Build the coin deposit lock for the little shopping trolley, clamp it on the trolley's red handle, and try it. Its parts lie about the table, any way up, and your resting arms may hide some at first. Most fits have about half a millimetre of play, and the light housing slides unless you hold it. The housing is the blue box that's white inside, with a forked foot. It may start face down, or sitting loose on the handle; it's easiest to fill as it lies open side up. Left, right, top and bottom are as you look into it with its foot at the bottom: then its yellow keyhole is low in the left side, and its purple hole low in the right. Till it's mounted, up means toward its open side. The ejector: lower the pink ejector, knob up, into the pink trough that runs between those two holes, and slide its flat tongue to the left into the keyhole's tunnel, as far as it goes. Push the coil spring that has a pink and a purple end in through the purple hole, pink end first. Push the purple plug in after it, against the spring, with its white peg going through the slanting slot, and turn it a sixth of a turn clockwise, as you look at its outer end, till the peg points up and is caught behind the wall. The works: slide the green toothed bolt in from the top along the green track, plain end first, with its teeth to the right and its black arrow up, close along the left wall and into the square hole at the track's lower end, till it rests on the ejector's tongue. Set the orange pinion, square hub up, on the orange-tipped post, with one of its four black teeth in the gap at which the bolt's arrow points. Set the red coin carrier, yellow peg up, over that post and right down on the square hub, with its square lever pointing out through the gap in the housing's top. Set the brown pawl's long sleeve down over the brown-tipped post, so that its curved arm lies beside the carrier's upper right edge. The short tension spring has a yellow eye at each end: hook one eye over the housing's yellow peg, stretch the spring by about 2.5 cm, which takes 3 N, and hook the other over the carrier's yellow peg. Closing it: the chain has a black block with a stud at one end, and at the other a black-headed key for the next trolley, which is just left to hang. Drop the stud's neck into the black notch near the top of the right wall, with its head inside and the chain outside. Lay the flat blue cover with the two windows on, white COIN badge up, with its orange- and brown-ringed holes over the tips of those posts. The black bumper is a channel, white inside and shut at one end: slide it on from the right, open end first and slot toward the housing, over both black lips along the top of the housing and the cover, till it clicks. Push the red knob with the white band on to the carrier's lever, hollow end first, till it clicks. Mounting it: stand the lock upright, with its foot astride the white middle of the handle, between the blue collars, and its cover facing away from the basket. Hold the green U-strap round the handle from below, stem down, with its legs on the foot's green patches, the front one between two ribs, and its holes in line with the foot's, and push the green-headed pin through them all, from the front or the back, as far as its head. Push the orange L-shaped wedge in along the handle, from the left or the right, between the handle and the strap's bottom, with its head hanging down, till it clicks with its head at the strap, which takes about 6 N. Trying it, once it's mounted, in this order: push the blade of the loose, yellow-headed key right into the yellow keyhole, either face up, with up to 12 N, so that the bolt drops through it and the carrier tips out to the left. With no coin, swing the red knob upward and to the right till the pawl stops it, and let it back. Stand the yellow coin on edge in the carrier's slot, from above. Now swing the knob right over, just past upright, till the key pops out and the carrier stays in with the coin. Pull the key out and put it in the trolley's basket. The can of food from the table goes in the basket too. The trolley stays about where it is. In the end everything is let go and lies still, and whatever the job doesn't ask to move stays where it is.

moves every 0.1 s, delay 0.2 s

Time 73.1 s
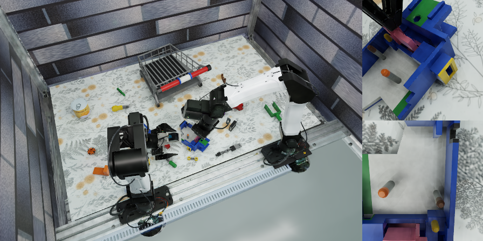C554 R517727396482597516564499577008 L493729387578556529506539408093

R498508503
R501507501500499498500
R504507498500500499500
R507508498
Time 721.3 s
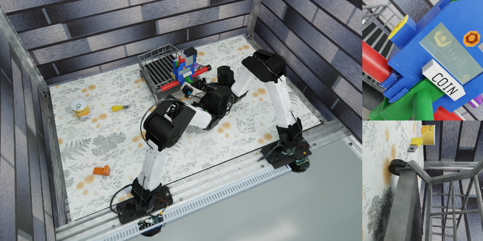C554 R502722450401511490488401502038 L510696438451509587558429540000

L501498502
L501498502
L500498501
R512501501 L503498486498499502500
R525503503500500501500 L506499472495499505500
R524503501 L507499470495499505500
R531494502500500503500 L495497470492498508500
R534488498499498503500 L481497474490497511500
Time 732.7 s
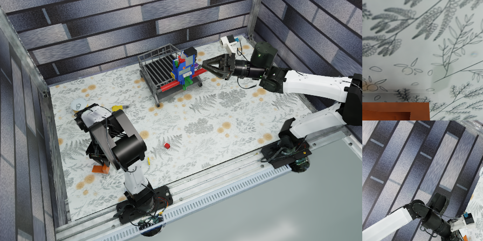C554 R514653419401496510501589545026 L426725362496597478600502490013

R502491501502503503500 L512485534523486507500
R502494501501502502500 L512486537525485506500
R502495500 L512486540527485506500
R502496500 L512483543528485504500
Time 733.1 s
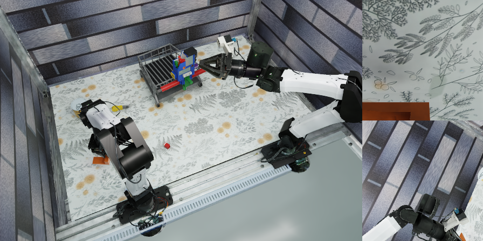C554 R514652420401494512500589546026 L429721368490599494599511503013

R502497500 L512482545529485503500
R501498499 L513479546530486501500
L514477546531486500500
L515474546531487498500
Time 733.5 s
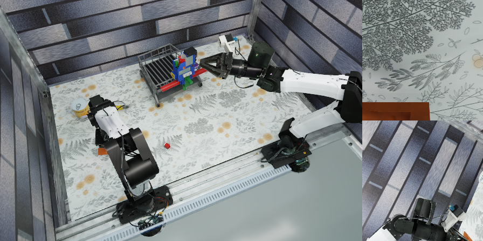C554 R514651420401492513499589546026 L433718378486598514598512518013

L515472547532488496500
L517470547533489495500
L518468546533490494500
L520464546533491492500
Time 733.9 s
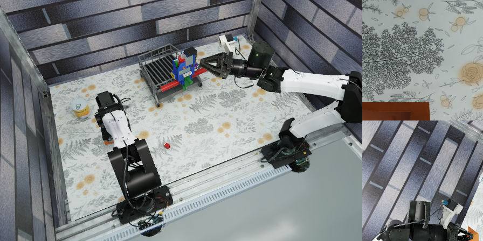C554 R514650420401492513499589546026 L438714388485592536595503532013

L520461546534492491500
L522459545534493489500
L524457544534495488500
L525453543534496486500
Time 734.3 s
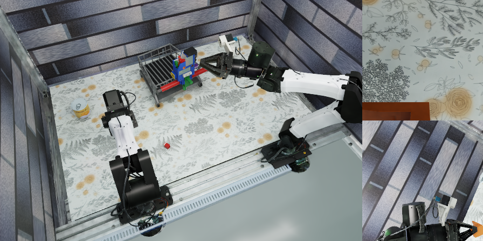C554 R514650420401492513499589546026 L444709398488582556591487539013

L526451542534497486500
L528448539533499484500
L530446537533500484500
L531444534533502483500
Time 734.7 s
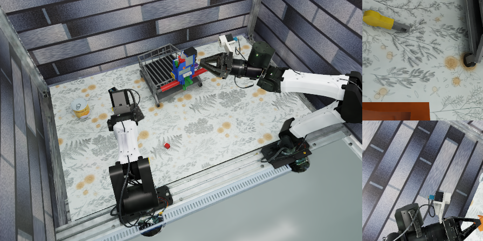C554 R514650420401492513499589546026 L452702407495568573586466538013

L532442532533503482500
L532440529532505481500
L533438527532506480500
L535437524531508480500
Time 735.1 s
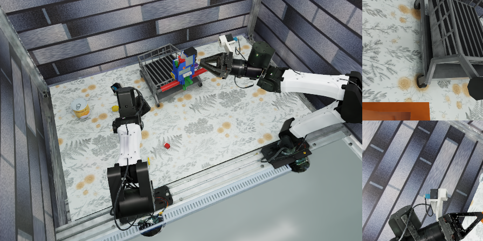C554 R514650420401492513499589546026 L460695415505551586578445529013

L537437521530509480500
L537437518529511479500
L537438515528512479500
L537438511527513479500
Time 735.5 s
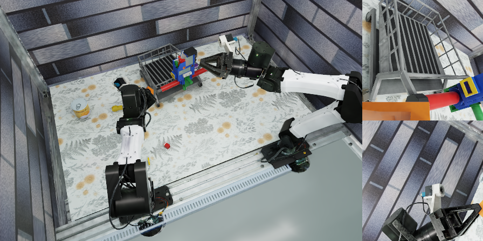C554 R514650420401492513499589546026 L469685421518531593566426512013

L538437507527515479500
L538436503526516479500
L538437500525517479500
L539437497525519479500
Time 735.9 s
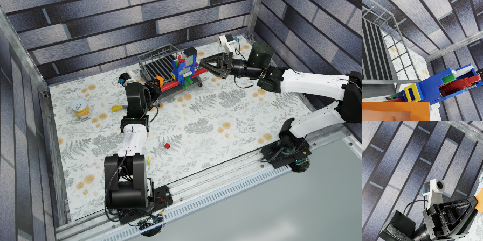C554 R514650419401492513499589546026 L478675425531511594550414494013

L538438494524520480500
L528446491521515485500
L526447488520515487500
L524447486519514488500
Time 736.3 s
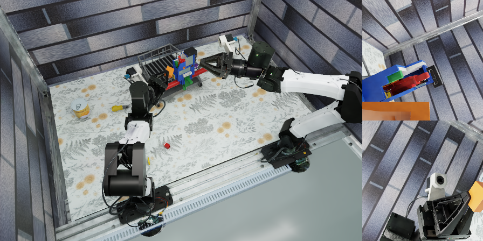C554 R514650419401492513499589546026 L487668427545493589530407478013

L525451487518515489500
L520456488516512491500
L517455488517511492500
L516454487517510493500
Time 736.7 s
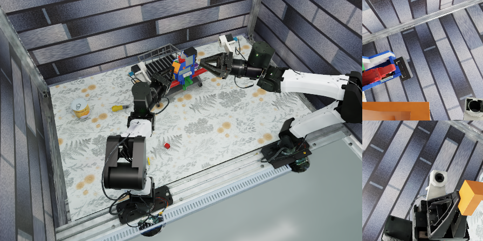C554 R514651419401492513499589546026 L492663426552483584517406470013

L516455487516509494500
L515457487516509495500
L514459487515508495500
L513461488515508495500
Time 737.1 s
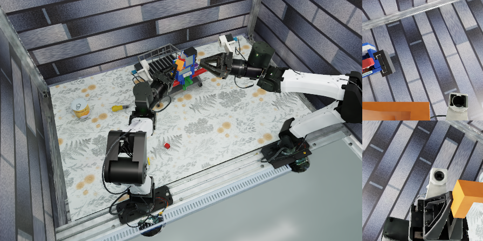C554 R514651420401492513499589546026 L495659425556477579510407466013

L514462487514508495500
L512463487514507496500
L509465488513505498500
L507468488513504499500
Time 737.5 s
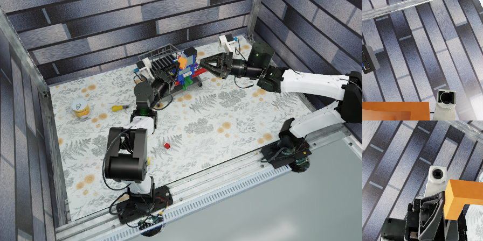C554 R514651420401492513499589546026 L497657425559472576504407463013

L507470489512503499500
L506471490512503499500
L506472490512503499500
L505475491510502499500
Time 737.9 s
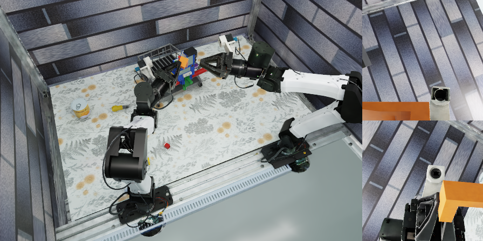C554 R514651420401492513499589546026 L498655424560470574502408461013

L503483493507501500500
L501492496504501500500
L500495498
L500497499
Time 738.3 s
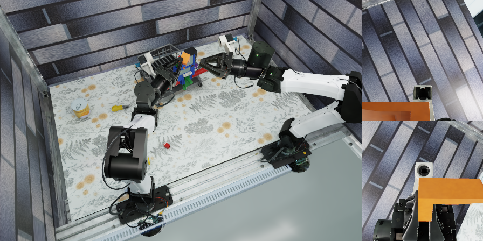C554 R514651420401492513499589546026 L499650423562464570501411454013

hold
hold
hold
hold
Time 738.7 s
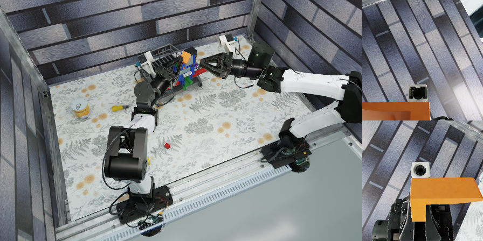C554 R514651420401492513499589546026 L499649422562463569501412452013

hold
R490498502501501500500
R483497502502502500500
R478495504503503500500
R482494507503504501500
R486493508503504502500
R488492507502503502500
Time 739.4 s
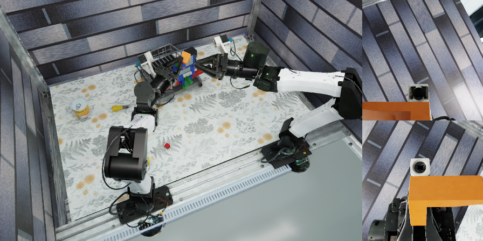C554 R509651418401494512501588547026 L499649422562463569501412452013

R488492506502502502500
R489492505501502502500
R490493505501502502500
R489494505
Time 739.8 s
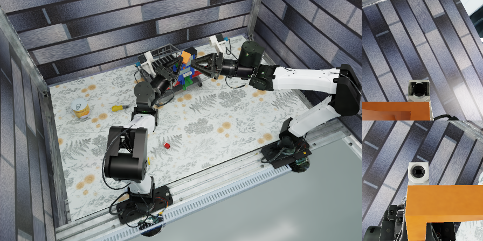C554 R506651419401495512501588548026 L499649422562463569501412452013

R489494505
R490494505
R494494505501501502500
R496493505501501503500
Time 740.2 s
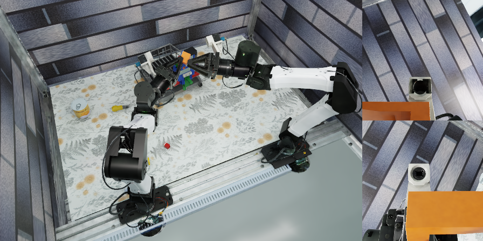C554 R503651419401495512502588547026 L499649422562463569501412453013

R497493505501501503500
R497494505501501502500
R498494505
R498495504
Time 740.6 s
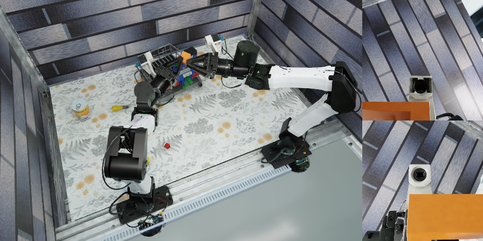C554 R502651419401495512501588548026 L499649422562463569501412453013

R499497502
hold
hold
hold
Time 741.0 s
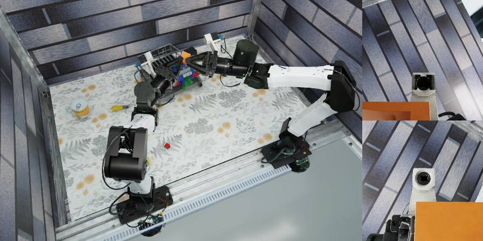C554 R502649419401493512500588548026 L499649422562463569501412453013

hold
R500501502
R500502503
R500501503
R501501502
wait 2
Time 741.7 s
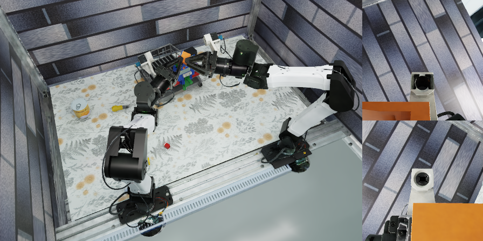C554 R502650420401493512500588548026 L499649422562463569501412453013

hold
R501500501499500501483
R500500500499500500483
R500501499499500500491
R500501499499500500495
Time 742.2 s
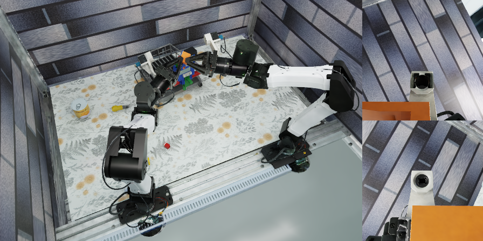C554 R502649420401493513500588548014 L499649422562463569501412452013

R500501499499500500495
hold
R500501499499500500505
hold
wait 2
